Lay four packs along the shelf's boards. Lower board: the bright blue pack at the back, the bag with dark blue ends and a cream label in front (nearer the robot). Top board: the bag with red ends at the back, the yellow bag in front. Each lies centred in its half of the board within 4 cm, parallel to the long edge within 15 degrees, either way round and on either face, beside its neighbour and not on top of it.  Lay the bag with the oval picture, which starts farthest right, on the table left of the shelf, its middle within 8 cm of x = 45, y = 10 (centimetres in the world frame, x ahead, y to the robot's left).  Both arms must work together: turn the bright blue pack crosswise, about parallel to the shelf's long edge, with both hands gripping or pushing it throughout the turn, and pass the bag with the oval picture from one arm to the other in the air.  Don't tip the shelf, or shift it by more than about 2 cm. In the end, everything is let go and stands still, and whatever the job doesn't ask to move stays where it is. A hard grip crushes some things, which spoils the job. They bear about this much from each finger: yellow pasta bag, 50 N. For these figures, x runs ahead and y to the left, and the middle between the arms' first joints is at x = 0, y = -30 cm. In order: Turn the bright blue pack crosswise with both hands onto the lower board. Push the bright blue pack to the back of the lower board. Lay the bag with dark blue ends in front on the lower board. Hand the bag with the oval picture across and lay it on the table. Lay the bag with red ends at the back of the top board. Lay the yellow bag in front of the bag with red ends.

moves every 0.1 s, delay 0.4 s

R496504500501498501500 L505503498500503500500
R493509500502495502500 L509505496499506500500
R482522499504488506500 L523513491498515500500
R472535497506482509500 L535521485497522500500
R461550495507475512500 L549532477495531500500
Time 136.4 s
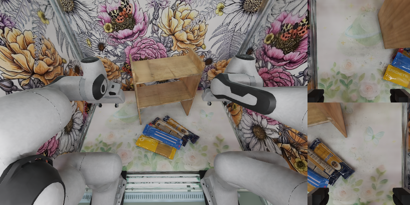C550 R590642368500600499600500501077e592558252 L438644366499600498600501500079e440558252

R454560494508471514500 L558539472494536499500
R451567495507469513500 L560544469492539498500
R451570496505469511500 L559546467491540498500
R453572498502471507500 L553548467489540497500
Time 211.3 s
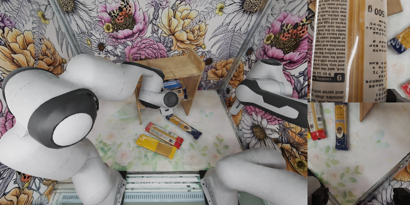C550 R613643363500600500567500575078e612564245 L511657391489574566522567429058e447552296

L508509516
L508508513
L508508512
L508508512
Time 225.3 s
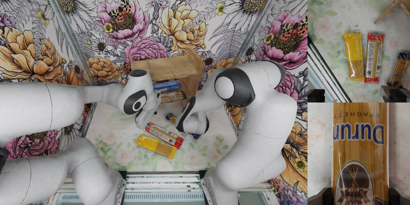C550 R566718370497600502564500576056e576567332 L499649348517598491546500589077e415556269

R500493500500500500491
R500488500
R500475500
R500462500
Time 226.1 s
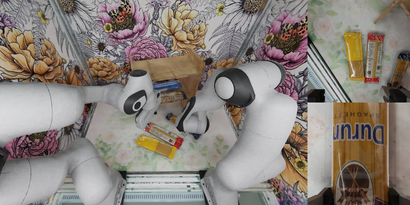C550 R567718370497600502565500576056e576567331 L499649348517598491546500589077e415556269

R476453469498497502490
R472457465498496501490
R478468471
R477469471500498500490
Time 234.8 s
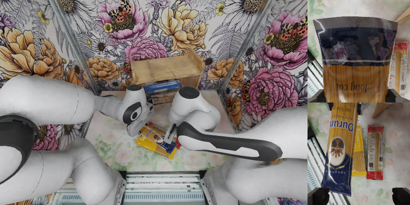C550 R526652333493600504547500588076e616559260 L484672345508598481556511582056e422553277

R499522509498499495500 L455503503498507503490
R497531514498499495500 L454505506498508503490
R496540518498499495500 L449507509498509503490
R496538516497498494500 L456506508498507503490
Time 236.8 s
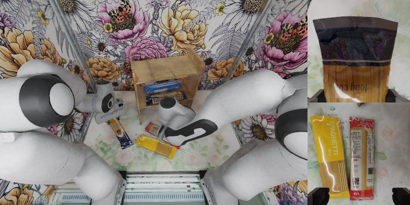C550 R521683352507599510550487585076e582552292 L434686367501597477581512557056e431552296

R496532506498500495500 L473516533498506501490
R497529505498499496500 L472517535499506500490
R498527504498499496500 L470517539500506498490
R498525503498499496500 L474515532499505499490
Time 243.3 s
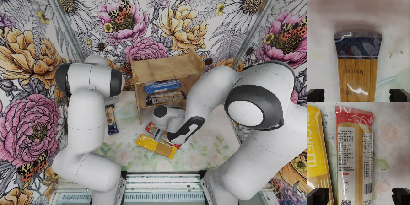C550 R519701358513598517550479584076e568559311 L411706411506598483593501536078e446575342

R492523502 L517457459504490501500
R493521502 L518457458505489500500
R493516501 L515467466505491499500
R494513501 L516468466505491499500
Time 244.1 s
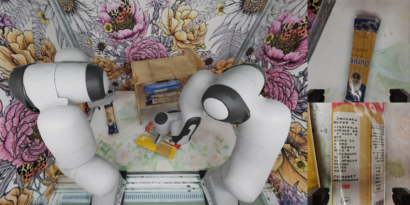C550 R519713358512597519549477584076e559566320 L415684396503599486587504549078e441558316

R494509501 L518467465505492497500
R494510501 L517463462505490499500
R495509500 L515470468504492498500
R495507500 L515468467505492498500
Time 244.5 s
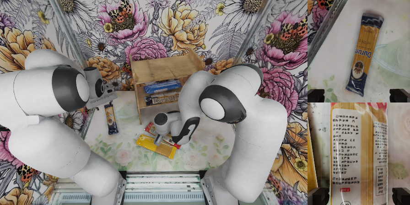C550 R519715358512597519549477584076e558567320 L417676389501599489583505556078e434553302

R495506500 L515467465505492498500
R494505501 L515464462505490500500
R494505501 L513471469504492499500
R494505501 L513470468505492500500
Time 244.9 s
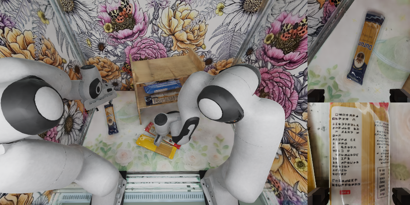C550 R519716358512597519549477584076e557568321 L421667382501600492578504562078e426552286

R495505500 L512473469505493500500
R495505500 L512474469504493501500
R495505500 L511479472504494500500
R495505500 L509482475504495500500
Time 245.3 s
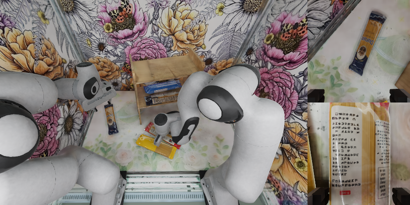C550 R519716358512597519549477584076e557568321 L423659376501600493574504568078e422554272

R495505500 L507486478504495500500
R495505500 L507488480503496501500
R496504500 L506491482503496501500
R497504500 L506492483503497501500
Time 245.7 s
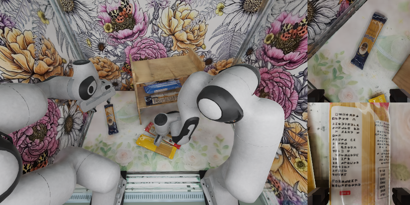C550 R519716358512597519549477584076e557568321 L426651370501600496569503572078e421557260

R498503499 L505494485502497500500
R500502499 L505495485502497500500
R500501498 L505495486502497500500
R500501498 L505495486502497500500
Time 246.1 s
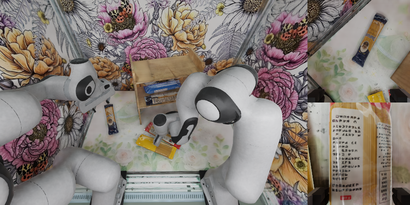C550 R518716359512597520549477584076e555569321 L427646366501600498566501575078e420560252

R500500498 L505497488502498500500
R501500498 L504499489
R501500498 L504501490
R501500498 L504501491
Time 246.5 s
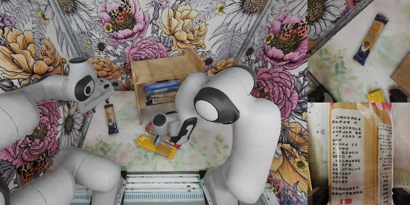C550 R518717359512597520549477584076e555569321 L428644365500600498565501576078e420561250

L504501491
L504501491
L504501491
L504501491
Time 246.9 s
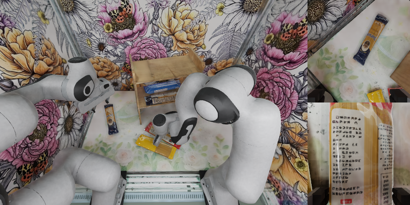C550 R518717359512597520549477584076e555569321 L428643364500600498565501576078e420562248

L504501491
L503501492
L502501494
L501500497
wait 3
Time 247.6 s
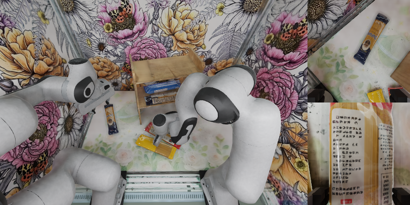C550 R518717359512597520549477584076e555569321 L429643362500600499564501577078e420563247

hold
R502500502
R504499504
R505499507
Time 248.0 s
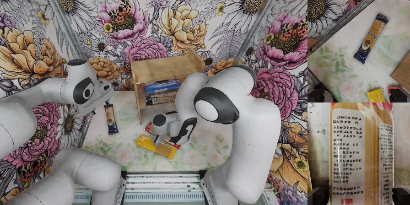C550 R518717359512597520549477584076e555569321 L429643361500600500564500577078e420564245

R507499510
R508500512499500501500
R508500514498500502500
R508500516497499503500
R509500517496499503500
R509501517495498502500
R508501517495499502500
R507502515494499502500
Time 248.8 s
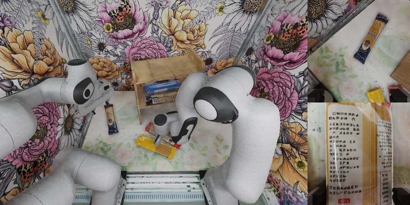C550 R519718359511598519550478584077e555570322 L429643361500600500564500577078e420564245

R507503514494499502500
R507505513494499503500
R507506513494499503500
R507508512493499503500
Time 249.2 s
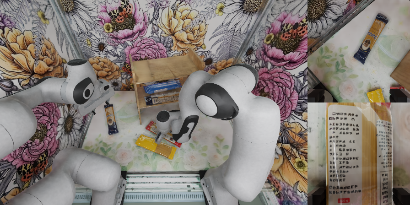C550 R521718362509598516550482585077e558570325 L429643361500600500564500577078e420564245

R507509511492499503500
R507511510492499503500
R507513510492499503500
R506514509492499503500
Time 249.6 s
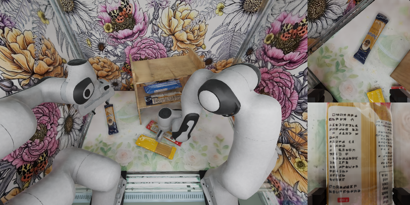C550 R521717364506599512550486585077e561570327 L429643361500600500564500577078e420564245

R506514509493499502500
R506513509494499501500
R506512509495499500500
R506512509496499500500
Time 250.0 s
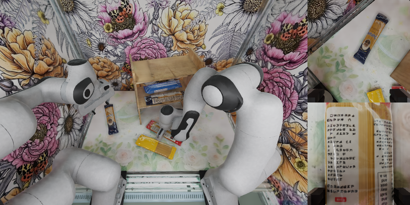C550 R522718365503600507551493586079e564571331 L429643361500600500564500577078e420564245

R506511509497499500500
R506510509
R506510509
R506510509
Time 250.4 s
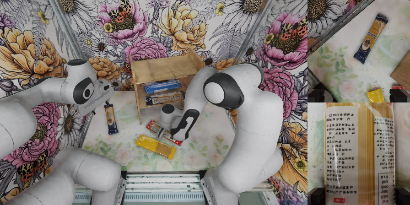C550 R522719365500600503551497586079e567572333 L429643361500600500564500577078e420564245

R506510509
R506509509
R506509509
R506509509
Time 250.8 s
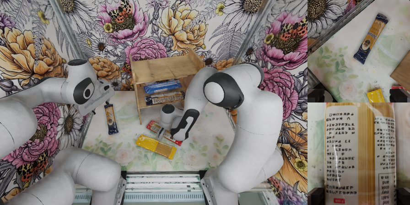C550 R522719365500600503551498586079e567572334 L429644362500600500564500577078e420564245

R506509509
R506509509
R506509509497499499460
R506509509497499499460
R506509509497499499460
R506509509497499499460
R506509509497499499460
R506509509497499499460
R505503508
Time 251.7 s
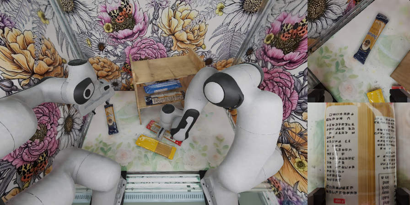C550 R522719365500600503551498586074e567572334 L429644362500600500564500577078e420564245

R505498506498500499490
R503483503499499499490
R502469500501499499490
R502455496504497498490
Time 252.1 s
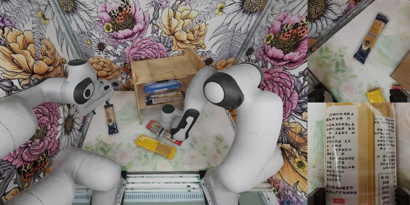C550 R522719365500600503551498586074e567572334 L429643362500600500564500577078e420564245

R505442493508495497490
R508438494510494496490
R511434492512493495490
R513432490514492494490
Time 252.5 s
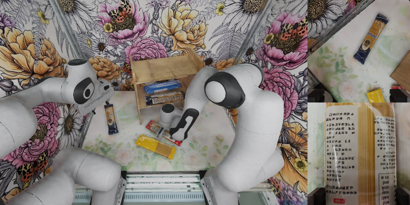C550 R521718365499600501552499586074e568572334 L429643362500600500564500577078e420564245

R513432488515491493490
R512443491513493494490
R512443492513492494490
R513441494513492494490
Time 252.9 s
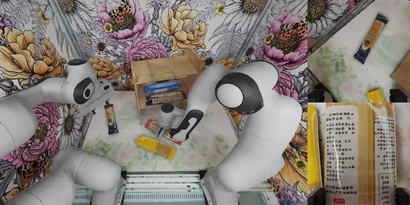C550 R519707361500600507547493588074e571563323 L429643362500600500564500577078e420564245

R514437494513491494490
R513445496511492495490
R514443497511492495490
R515441497511491495490
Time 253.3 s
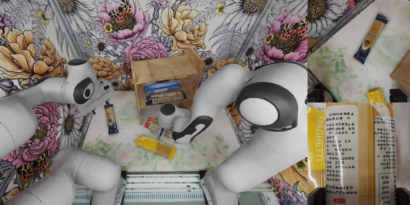C550 R520694357503598518540482590074e575556307 L429643362500600500564500577078e420564245

R515437498510490495490
R514445499509491496490
R515442500508491497490
R516441500507491497490
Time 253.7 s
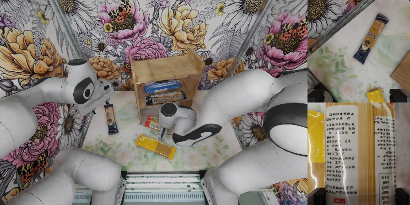C550 R521683356505596526533474591074e581552292 L429643362500600500564500577078e420564245

R517438501507490497490 Le495502499
R515446501506492498490 Le495502499
R515445501505491498490
R515444501504490498490 L498500499
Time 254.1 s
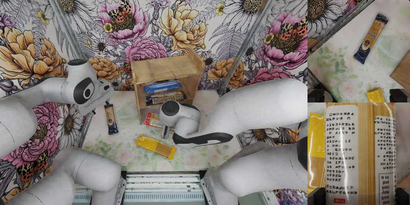C550 R523670355506594533524466591074e588551279 L429643362500600500564500577078e420564245

R516440502504489498490 L497500499
R513448502503491499490 L497500499
R512445504503491499490 L499497501500499500461
R511443506502490499490 L501495503500498499461
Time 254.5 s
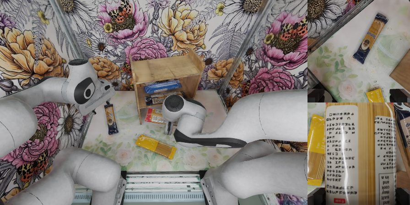C550 R525658357506592538516461591074e597553269 L430643362500600500564500577078e419564245

R511439508501489499490 L503493505500497498476
R509447506500491499490 L503494504500497498500
R509447507499491499490 L508489509499495496511
R509446508499490499490 L513483514499493494500
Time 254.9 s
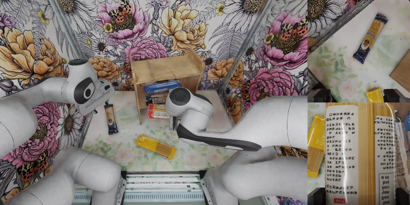C550 R527647358505591542508458590074e604555263 L430643362501600500563500577052e419564245

R509442511498489499490 L518478519498491492500
R508449508498491500490 L515482516498493494500
R508441515497489500490 L522473525497489492500
R507434521496487500490 L529464533497484489500
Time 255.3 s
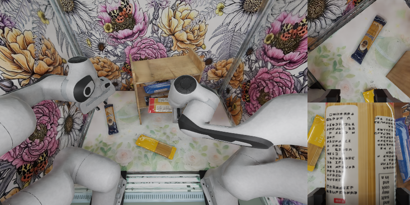C550 R529636362503590543501457590074e609557260 L430641363501600501561498579039e418564246

R505426532493486500490 L536453541497480486500
R503423540491486500490 L538447545497479486500
R495430551488487500490 L538444547496479486500
R487440559486487499490 L538444547495479486500
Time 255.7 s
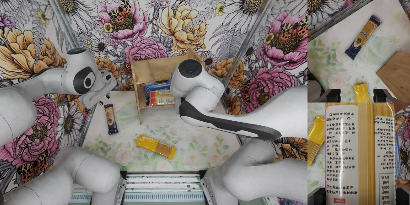C550 R531624367502591542493458591074e611557262 L436634369509600502552493585039e418562251

R480456559485490499490 L533451543495481488500
R476468557486492498490 L528457538495483489500
R475475552487493499490 L525463534495485490500
R479478538490494499490 L517473525496489493500
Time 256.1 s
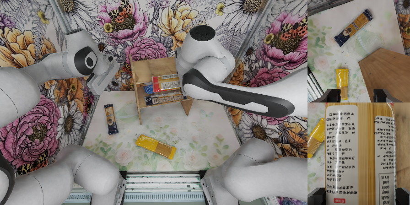C550 R534604378497593536483464592074e611556267 L448618381524597505531488594039e419557260

R480480534490495500490 L518475525496489493500
R481481533489496501490 L521475526496488492500
R480482536488497502490 L525472529496487491500
R483482530491496502490 L520478524496490493500
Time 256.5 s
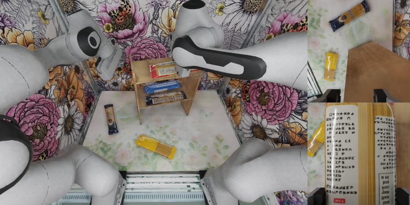C550 R530599393498597525479475594074e600552281 L456606391533594506514488598039e423554269

R482485531491496502490 L523483527496490494500
R481488531491497502490 L526487529496490494500
R481488532491497503490 L531488533496489493500
R485487526493497503490 L524491528497491494500
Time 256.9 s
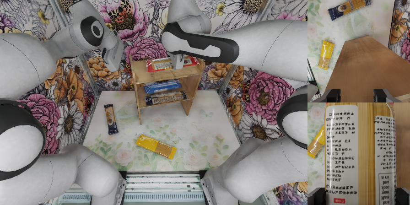C550 R524598405500599515480485597074e588552295 L464598399539592508500491600039e426553276

R488488526494496503490 L525496531498492495500
R491489522495496503490 L524500530499493495500
R493489520495495504490 L524501530500493495500
R495487516496495504490 L520501526500494496500
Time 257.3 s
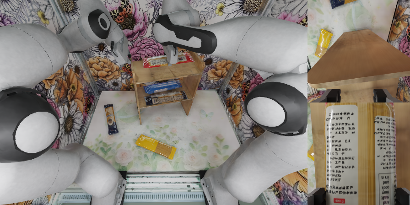C550 R519600414501600508481492598074e579555305 L472594406543590508490496599039e430552283

R497487513497495504490 L517501523501494496500
R498487511497495505490 L513500520501495497500
R498487509498495505490 L510499518501496497500
R499487507498495505490 L508499515501496497500
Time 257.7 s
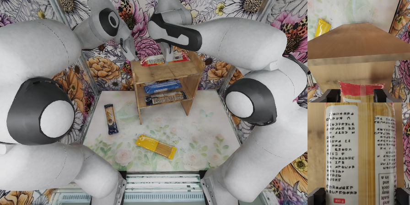C550 R516603421502600504482496598074e573558313 L480595412545589508485499599039e435551290

R500486506498495505490 L506498515502496497500
R500485505498495505490 L505498513502497497500
R500485505498495505490 L505498512502497497500
R500485506498495505490 L505499512502497497500
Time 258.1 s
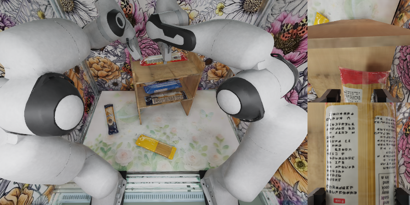C550 R515606424502600504483497598074e570561317 L485596417546588508482501598039e437552294

R500486506499495505490 L504499512502497497500
R500484504499495505490 L502498511502497497500
R500483502499495505490 L500497509501498497500
R500481501499495505490 L498496508502498497500
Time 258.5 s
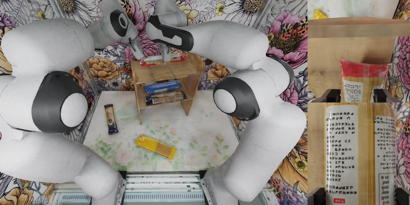C550 R515607426502600503483497598074e569562318 L487597418546588509480501598039e439552296

R501480500499495505490 L498496507502498497500
R501480500499495505490 L497496507502498497500
R501480500499495505490 L497496507502498497500
R501481500499495505490 L497496507502498498500
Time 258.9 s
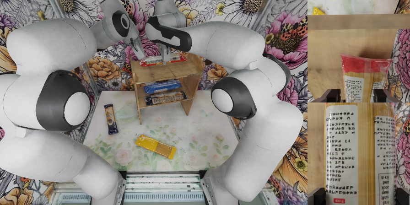C550 R514608427503600503483498598074e568562319 L489598420547588509479501598039e440552297

R501481500499495505490 L497496507502498498500
R501481500499495505490 L497497507502498498500
R501481500499495505490 L497497506502498498500
R501481500499495505490 L497497506502498498500
R502483499499495504490 L497497506502498498500
R502488498499497503490 L497497506502498498500
R501493497 L497497506502498498500
R500498496 L497497505
R500499496 L496498504
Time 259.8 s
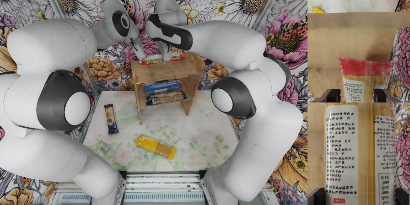C550 R514606428500600503481497598074e568562320 L489597420547588509479501598039e440552297

R500499496 L496499503
R500499496 L497500502
R500499496 L498500501
R500499496
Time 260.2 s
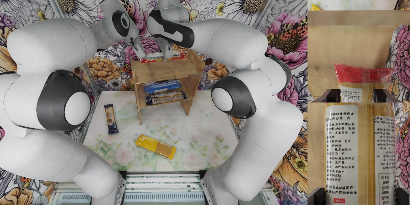C550 R514604428498600503480497598074e569562320 L489597421548587511478500598039e440552297

R500499497
R500499497
R501499498
R501499498
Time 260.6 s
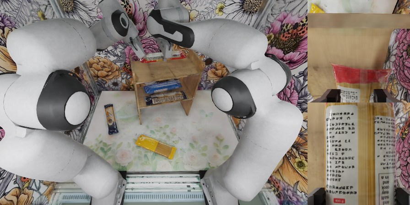C550 R514604428498600503479497598074e569562320 L488597421549587511477500597039e440552297

R501499498
R501499498
R501499498
R501499498
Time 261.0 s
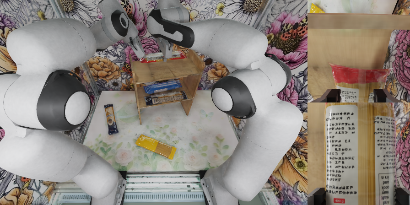C550 R514604428498600502479497598074e569562320 L488597421549587511477500597039e440552297

R501499498
R501499498
R501502498 L503505501
R501506498 L507510502
R500510498 L511516503
R500513498 L512519503
R500514498 L512520501
